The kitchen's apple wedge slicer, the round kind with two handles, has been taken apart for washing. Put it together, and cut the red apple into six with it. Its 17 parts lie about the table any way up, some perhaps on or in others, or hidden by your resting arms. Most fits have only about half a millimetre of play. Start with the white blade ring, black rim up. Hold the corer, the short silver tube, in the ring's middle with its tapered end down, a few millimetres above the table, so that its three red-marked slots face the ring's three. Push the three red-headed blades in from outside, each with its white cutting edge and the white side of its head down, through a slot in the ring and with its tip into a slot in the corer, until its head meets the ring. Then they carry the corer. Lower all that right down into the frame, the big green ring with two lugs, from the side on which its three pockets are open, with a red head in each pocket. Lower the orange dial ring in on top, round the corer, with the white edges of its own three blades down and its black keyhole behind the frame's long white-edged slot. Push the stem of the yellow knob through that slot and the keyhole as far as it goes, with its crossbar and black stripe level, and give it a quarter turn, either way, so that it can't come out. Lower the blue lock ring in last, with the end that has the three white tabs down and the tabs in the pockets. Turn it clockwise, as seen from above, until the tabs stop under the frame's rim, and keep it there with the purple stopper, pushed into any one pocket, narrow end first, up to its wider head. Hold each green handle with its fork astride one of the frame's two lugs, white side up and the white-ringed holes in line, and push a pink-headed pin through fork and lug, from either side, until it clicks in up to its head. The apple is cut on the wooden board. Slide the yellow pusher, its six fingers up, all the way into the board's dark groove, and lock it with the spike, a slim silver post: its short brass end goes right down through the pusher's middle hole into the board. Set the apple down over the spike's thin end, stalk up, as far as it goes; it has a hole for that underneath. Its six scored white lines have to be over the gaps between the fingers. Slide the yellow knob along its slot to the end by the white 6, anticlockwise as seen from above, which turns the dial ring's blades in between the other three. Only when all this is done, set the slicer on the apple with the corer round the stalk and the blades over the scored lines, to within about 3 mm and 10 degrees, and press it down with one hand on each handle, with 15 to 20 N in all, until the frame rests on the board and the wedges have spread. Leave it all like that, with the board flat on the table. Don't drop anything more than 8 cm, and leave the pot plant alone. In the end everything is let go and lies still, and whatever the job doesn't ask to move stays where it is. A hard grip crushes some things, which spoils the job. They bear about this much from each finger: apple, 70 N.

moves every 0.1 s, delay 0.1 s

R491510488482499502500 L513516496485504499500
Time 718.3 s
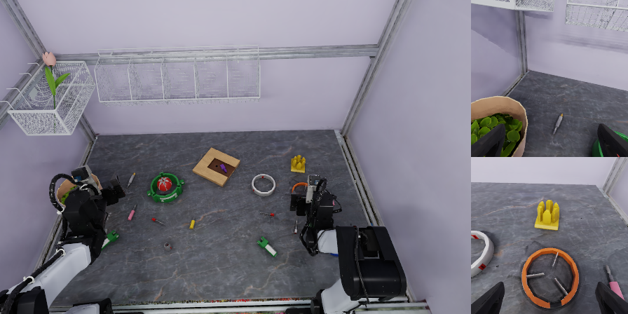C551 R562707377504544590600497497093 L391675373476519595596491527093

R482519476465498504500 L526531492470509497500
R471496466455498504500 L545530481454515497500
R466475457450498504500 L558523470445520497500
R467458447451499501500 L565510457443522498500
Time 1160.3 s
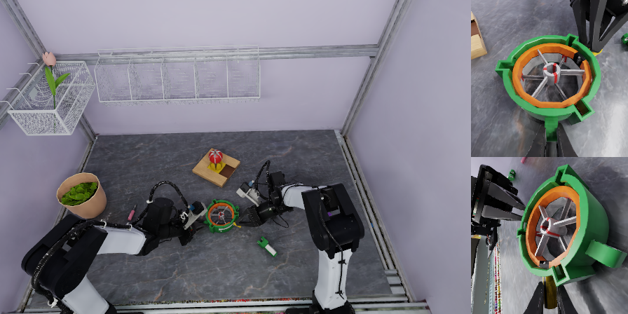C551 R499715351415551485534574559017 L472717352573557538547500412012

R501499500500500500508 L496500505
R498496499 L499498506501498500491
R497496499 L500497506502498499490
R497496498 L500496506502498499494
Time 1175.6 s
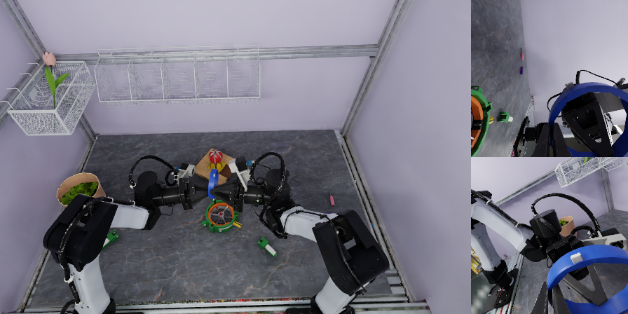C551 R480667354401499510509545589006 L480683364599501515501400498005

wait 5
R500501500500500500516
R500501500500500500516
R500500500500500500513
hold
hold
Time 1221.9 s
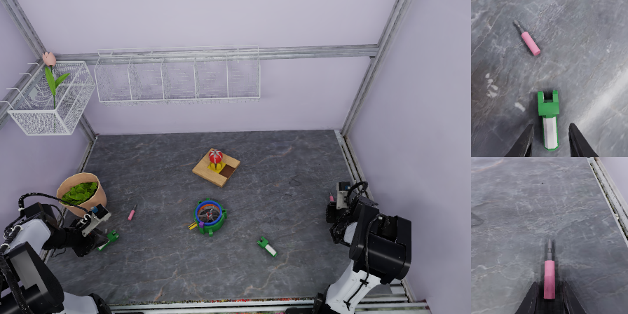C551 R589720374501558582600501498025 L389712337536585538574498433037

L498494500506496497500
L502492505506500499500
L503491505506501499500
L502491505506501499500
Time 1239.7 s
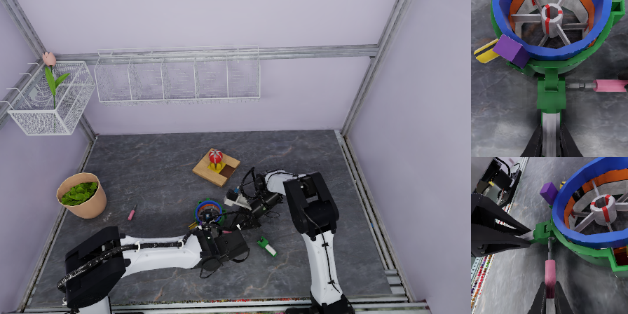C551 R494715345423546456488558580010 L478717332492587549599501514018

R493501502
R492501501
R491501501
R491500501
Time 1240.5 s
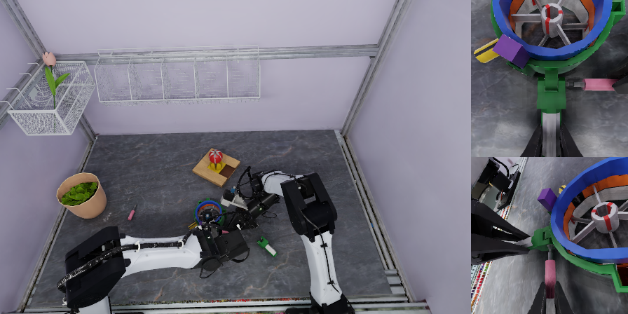C551 R491715345423546456489558580010 L478717332492587549599501514018

R496501501
R496501501
R496501501503500501491
R496501501
R497501501
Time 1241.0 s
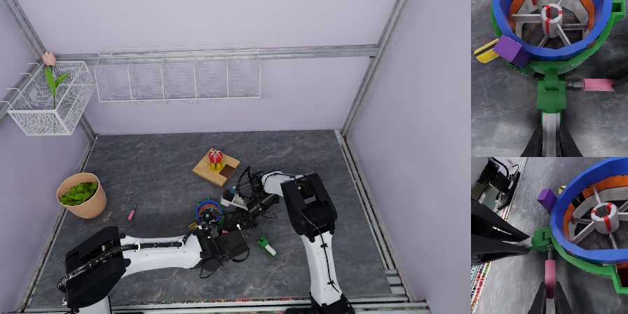C551 R491715345423546456489558581010 L478717332492587549599501514018

R498501501
hold
hold
hold
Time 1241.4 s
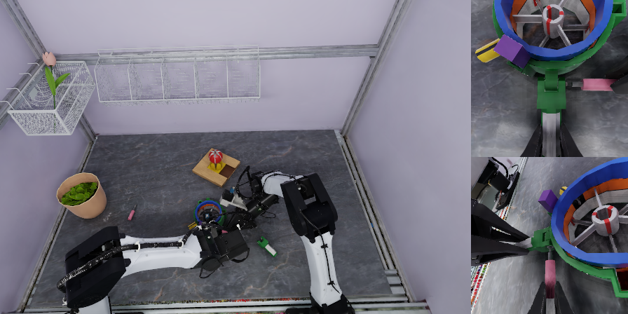C551 R490715345423546457489557581010 L478717332492586549599502514018

hold
R500500500
hold
hold
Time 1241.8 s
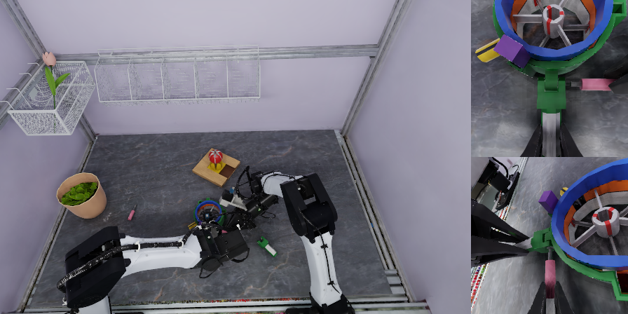C551 R490715345423546457488556582010 L478717332491586549599502514018

R502500500
R502500500
R502500500
R500500500
R497500499
R495500499
R492500499
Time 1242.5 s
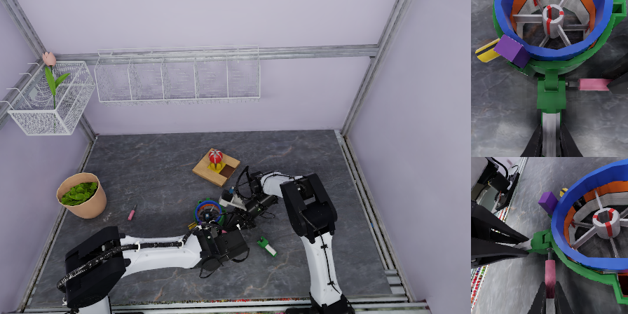C551 R489715345422546457489557582010 L478717332492587549599502514018

R491500499
R490500499
R491501499
R490501499
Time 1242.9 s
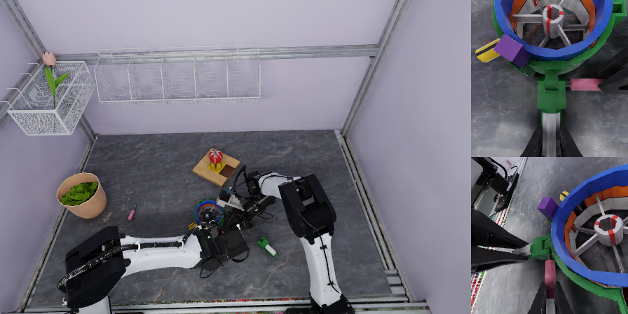C551 R487715344423547457489557582010 L478717332492587549599502514018

R493501499
R495501499
R497501500
R497501500
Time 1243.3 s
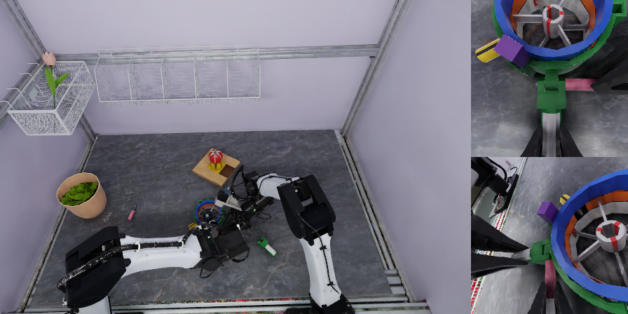C551 R486715344423547457489557581010 L478717332492587549599501514018

R497501500
R497501500
R497501500
R497501500
R500500501500500500491
R503500501499501500491
R503500501499501500514
R502500501
R502500501
R503499500498501500490 L498500500
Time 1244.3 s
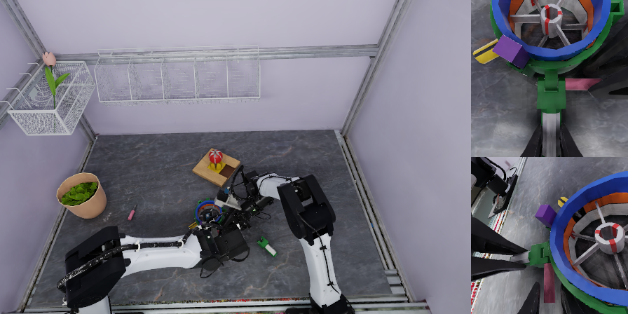C551 R486715344422547458489556582022 L479717332493587549599500514018

R504499499498501500490 L496500500
R504499499498500500494 L496500500
R504500499 L496500500
R504500499 L497500500
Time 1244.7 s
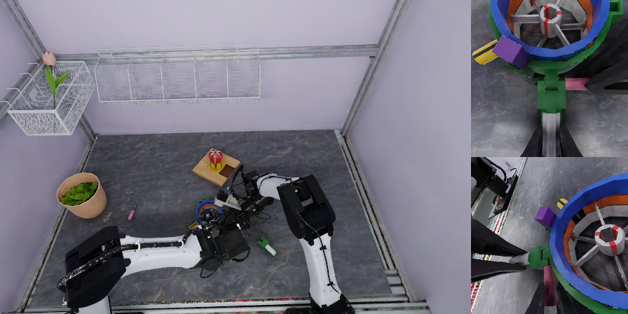C551 R486715344422546458489557582013 L479717332493587549599499514018

R503500499 L497500500
R502500500499500499510 L497500500
R501500501499500499510 L497500500
R501500501499501500506 L498500500
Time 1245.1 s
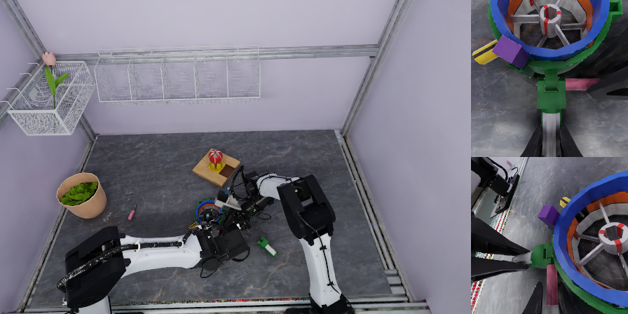C551 R486715344423546457489558581019 L479717332493587549599499514018

R500501502
R500501503
R500501502
R500501502
R499501502
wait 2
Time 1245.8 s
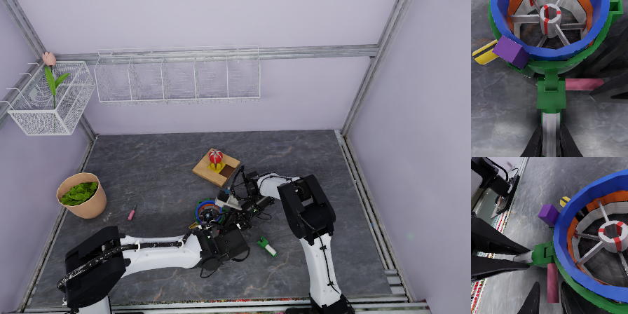C551 R486715344422546457489558581022 L479717332493587549599500514018

hold
hold
hold
hold
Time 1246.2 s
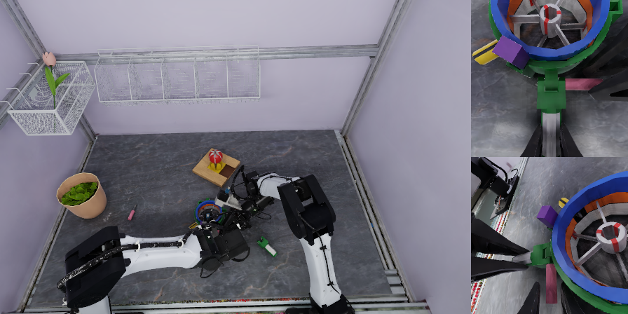C551 R486715344422546457489558581022 L479717332493587549599500514018

hold
R509494500499499499500
R518487500497498498500
R528485502501499493500
R534487501504500488500
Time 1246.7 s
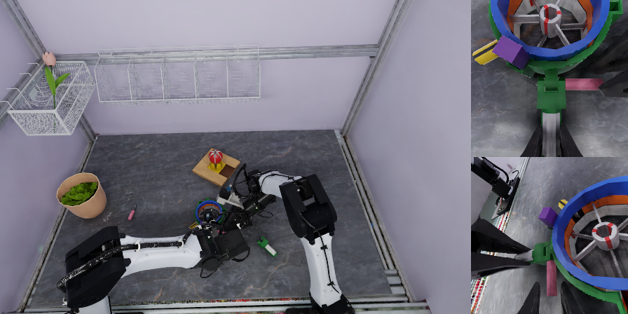C551 R488713346422545458490558581022 L479717332493587549599500514018

R548496490512510468509 L498498503501515501490
R560499483520521451509 L497496505502530500490
R568497476526535449511 L488496505502540499490
R569497485532545454506 L486496504500544498490
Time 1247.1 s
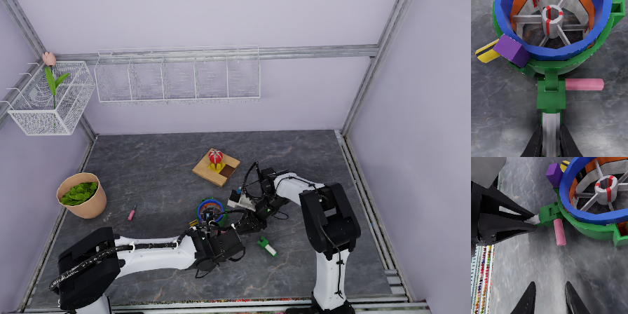C551 R502710340433569471514550586032 L476717333498586551600503501018

R565504487531549466500 L485496503499546498490
R562507490530550476500 L488496502499548498490
R548508494525539486500 L489498502499549498490
R533506495520526493500 L489499501499550498490
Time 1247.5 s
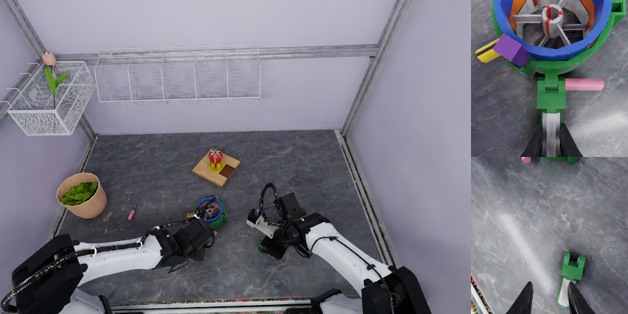C551 R521710328456589516559514580036 L465717336515587548594503465018

R519502504513516496500 L491499503500550497490
R511502508509510496500 L492498504500551496490
R506500510506506497500 L493499506500550496490
R504500509506504497500 L492499506500549496490
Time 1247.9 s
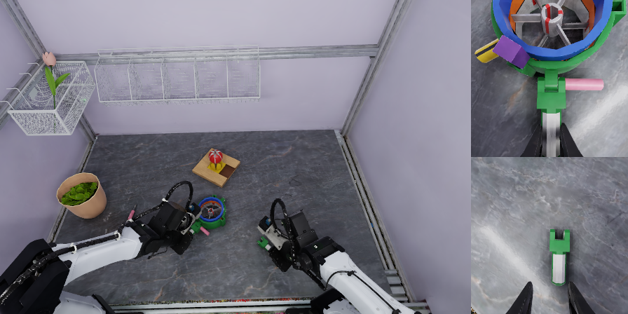C551 R526710325463587531571505570036 L457717342531587538574502433018

R504501507505503497500 L494499509500547497490
R504501507505502497500 L494500510499546497490
R503500506504501498500 L495500512499544497490
R502499505503501499500 L494500513498542497490
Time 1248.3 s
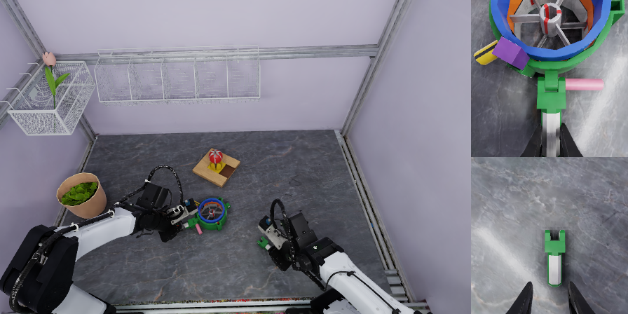C551 R527711327465587534572502569036 L452717350543588521543501410018

R500498503 L496500519499533497490
L498500525500525497490
L500500516501516497490
L501500506501509497490
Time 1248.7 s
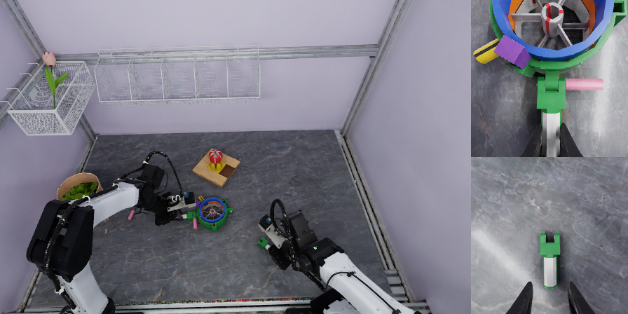C551 R527711328466587536573500568036 L450717359548588506514500401018

L501500499501505497490
L502500499501502497490
L502500499500502497490
L502500499500501497490
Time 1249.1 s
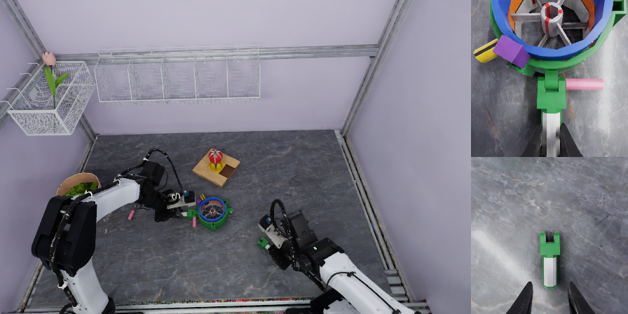C551 R527711328466587537573500568036 L450717360548588506509501400018

L502500499499501497490
L502500499499500497490
L502500498
L502499499
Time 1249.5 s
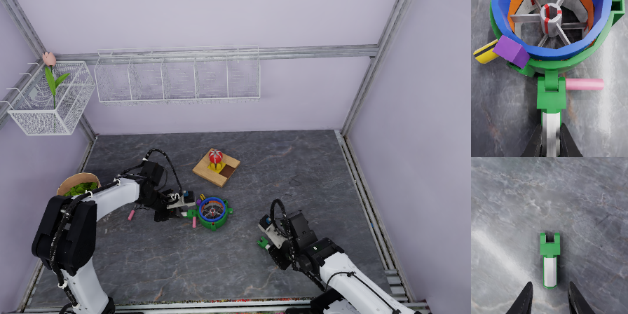C551 R527711328466587537573500568036 L450717360549587505508501400018

L502499499
L502499499
L502500499
L502499499
L502499499
L502499499
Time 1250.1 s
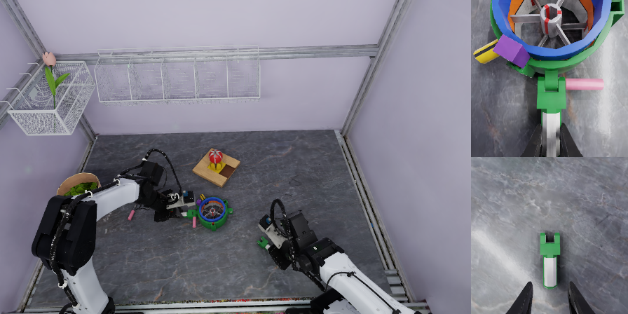C551 R527711328466587536573500568036 L450717360550587505509501400018

L502499499
L501499499
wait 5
L501499499500500500518
L501499499500500500518
L501499500500500500515
L500499502
L500499502
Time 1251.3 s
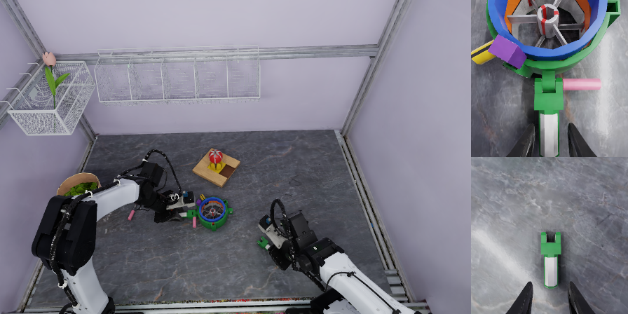C551 R527711327466587536573500568036 L451717359550586504509500400035

L499499502
L499499502
L499499502
L500499502
L500499502
L499499502
L499499502
L499499502
L499499502
hold
hold
L500499502
L500499502
hold
L500499502
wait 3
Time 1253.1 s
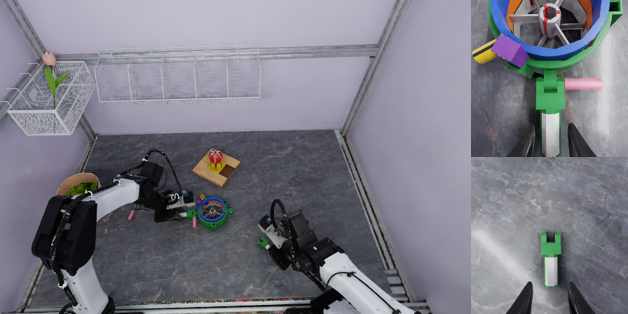C551 R527711327466587536573500568036 L450717360550587505509500400035

hold
R499506505502500500500 L497492496498501500500
R497513510503499500500 L494485492497501500500
R497519509 L493475495499501500500
R498521506 L492467500502500499500
R500518502502500500500 L475472513506481498500
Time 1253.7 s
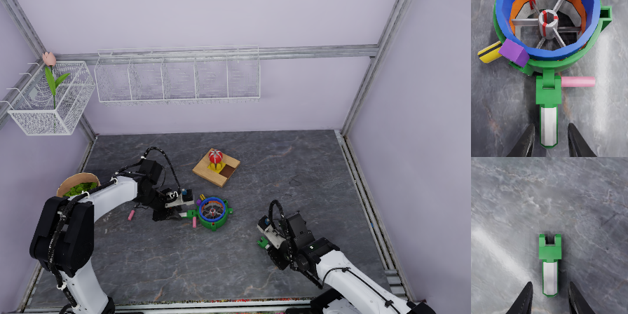C551 R527715328467587535573500568036 L449713360549587504509499400035

R501517501501500499500 L458480523508461498500
R501512501 L440492522509446495495
R501507501 L432498523511438492495
R500503502 L430500519513438489495
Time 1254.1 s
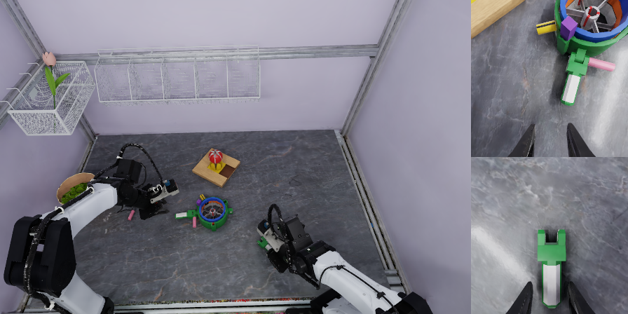C551 R527719328467588534573501569036 L436707362545585527544505410032

R501503502 L430497518515438487500
R501503501 L434495513516443486500
R502503501 L437495508517447485500
R502503501 L451499502514460489500
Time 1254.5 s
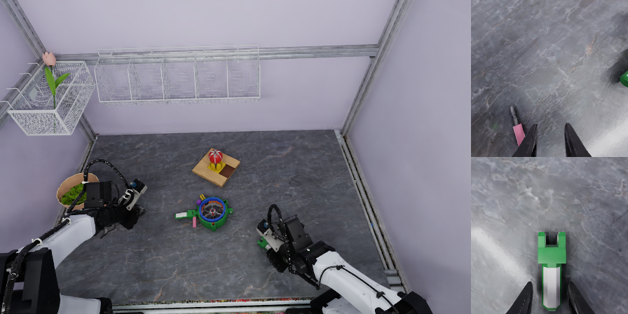C551 R527720328467588535573500569036 L414709362527578557588504452028

R502502501 L464503497510471493500
R501501501 L480500501507484496500
L488497504506491498500
L493495506505495500500
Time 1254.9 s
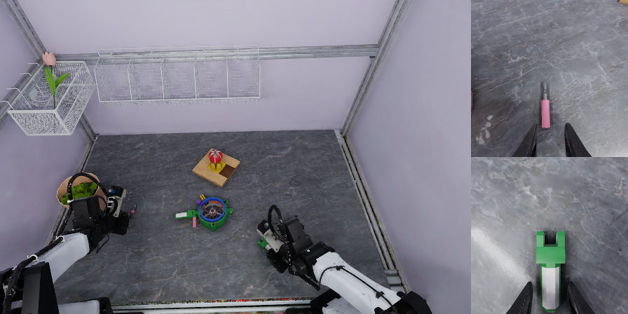C551 R527720328467587536573499568036 L404711359515573567598499479028

L496497504505497500500
L496498503504498501500
L497498502504498501500
L497499502503498501500
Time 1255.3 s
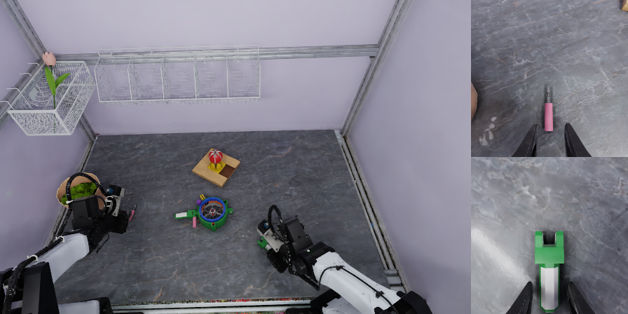C551 R527720328467587536573499568036 L403711360514571569598499482028

L497499501
L498499501
hold
hold
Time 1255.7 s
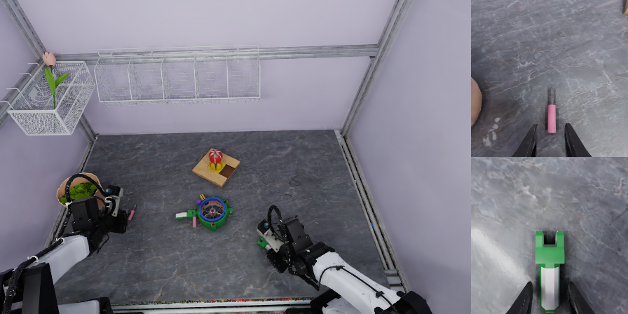C551 R527720328467587536573499568036 L402710361512569571599500483028

hold
hold
hold
R500500500500500500464 L501506502501501500500
R500500500500500500464 L501510505503501500500
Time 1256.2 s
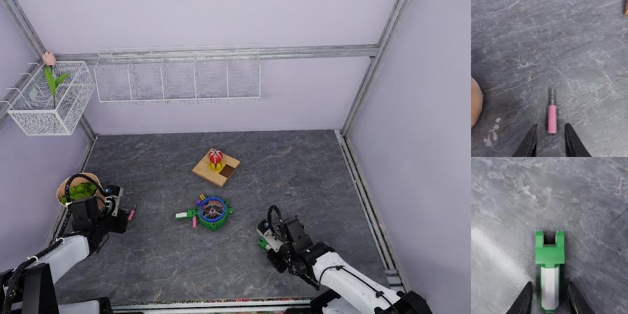C551 R527720328467587536573499568027 L402710361512569571599500483028

R500500500500500500482 L502517504
R500500500500500500482 L502521503500501500500
R500500500500500500482 L502517502
L502512503
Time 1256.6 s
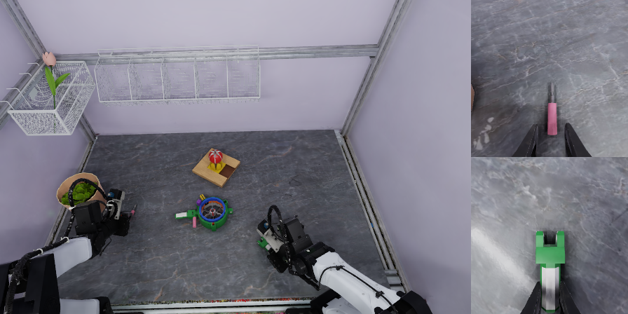C551 R527720328467587536573499568018 L402716360512569572599500483028

L502512501500501500500
L503515499498501500500
L503512499
L502508499
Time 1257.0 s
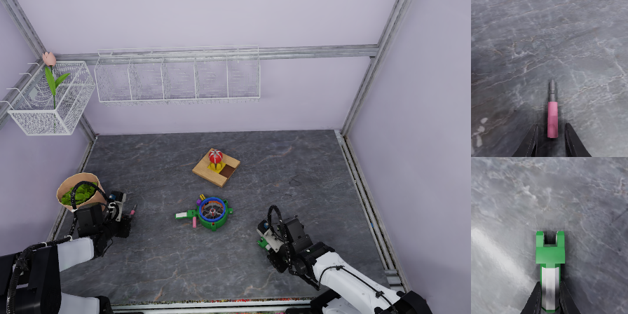C551 R527720328467587536573499568018 L402719360512569571599500483028

L502504500
L502504500
L502505500
L502505500
L502504500
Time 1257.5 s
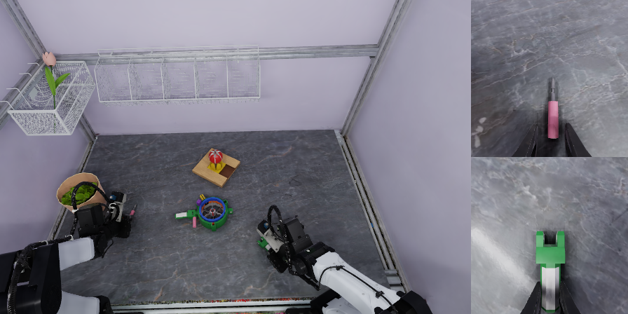C551 R527720328467587536573499568018 L402720360512569571599500484028

L502502500
hold
hold
hold
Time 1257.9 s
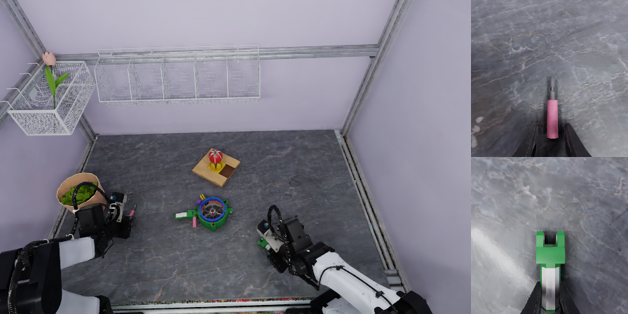C551 R527720328467587536573499568018 L402720360512570571599500483028

hold
hold
hold
L500500501500500500472
L500500501500500500472
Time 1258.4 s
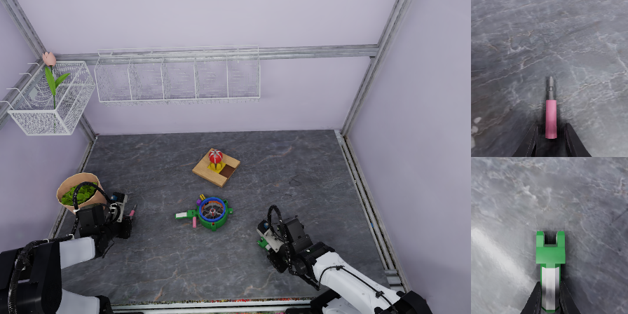C551 R527720328467587536573499568018 L403721360512570571599500483019

L500499501500500500490
L500499500500500500491
L500500500500500500491
L500500500500500500491
hold
L500499500
L500499500
L500499500
R502490496497498498490 L502493493496499499492
R504481492494496497490 L504486486491499498491
R492471510496475494490 L516470487490493495491
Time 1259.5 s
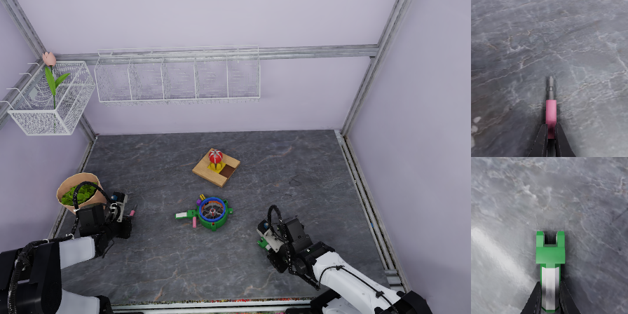C551 R527720328468588534572499569018 L403720360512571569599500483009

R478465530499455493490 L528458490490486492491
R470469547499446495490 L546457493492482489491
R470478548497444497490 L552463493493479488491
R473484546497447501490 L558473490494478487491
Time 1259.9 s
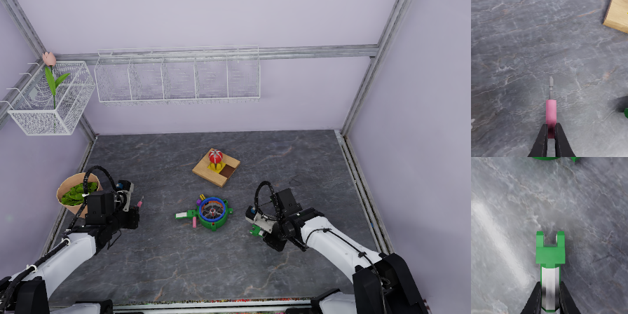C551 R522711340466592519544498590018 L417704361515571568599493487009

R475486548497450505490 L559477491496478486491
R475493546497461506490 L561482489499479486491
R476498542498471506490 L562486490500479485492
R475500518497482505490 L564495487501480484491
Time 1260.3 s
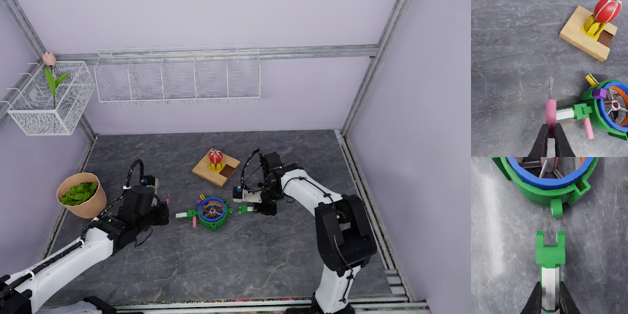C551 R513709362461592504503497600018 L444695357519571568598479495009

R474500501496489505490 L565498487503481483492
R482498490495494504490 L566502484505482480491
R486496490496496504490 L568502485506483478492
R493495494496498503490 L568506482507485476492
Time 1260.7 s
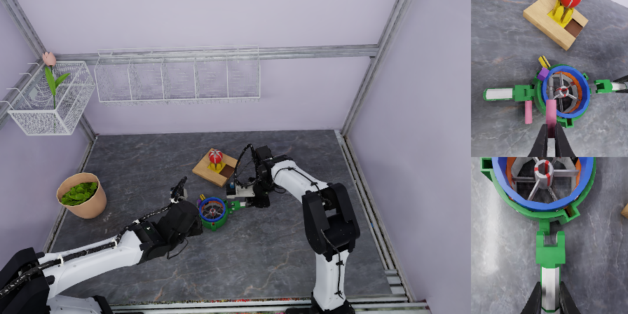C551 R507710366460591499492497600018 L469698348523569568594466502009

R496496496497499503490 L569508481507487474492
R496496496497499503490 L560516481506491478492
R496496496497499503490 L552522483505494482491
R497496497497499502490 L527521500504494489492
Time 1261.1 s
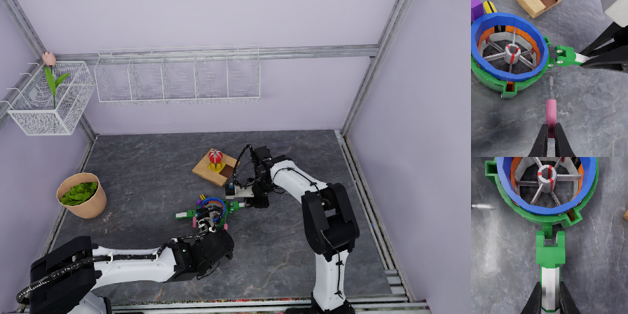C551 R507710365459591498491498600018 L492707338532563570587451504009

R498497497 L508519513502494494492
R499500498 L499506518502494496492
R500501498 L496500515502495497492
L497499509502496498492
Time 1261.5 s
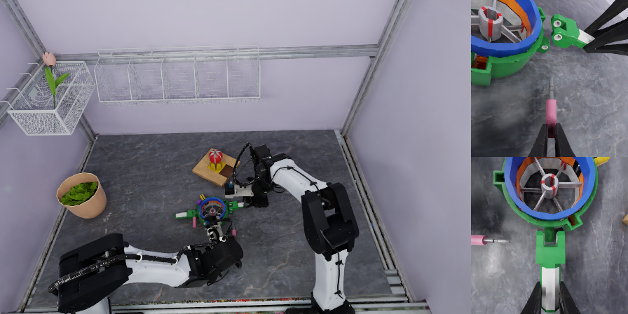C551 R506709365457590496490500600018 L497714337534561571585447506009

L497499506502497499492
L496501506501497500492
L495501506501497500492
L495502505
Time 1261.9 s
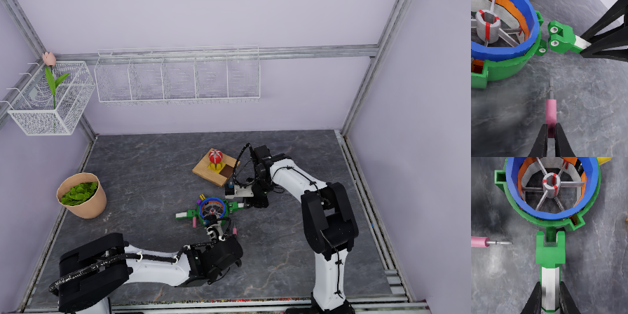C551 R506709364457590496490500600018 L497713338534560572584445506009

L496501505
L497501502
L497501501
hold
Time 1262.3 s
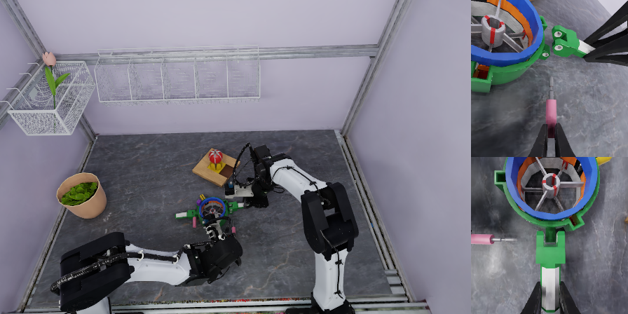C551 R506709365457590496490500600018 L496713339533560573583445507009

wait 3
R501501501501500501490
R501503502
R501504502
R501506502
R501507500
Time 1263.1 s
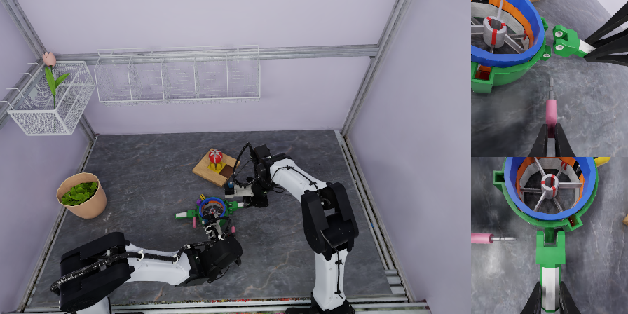C551 R506709365457590496490499599018 L496713340532560573583445508009

R502508499
R502507498
R502507497
R503507496
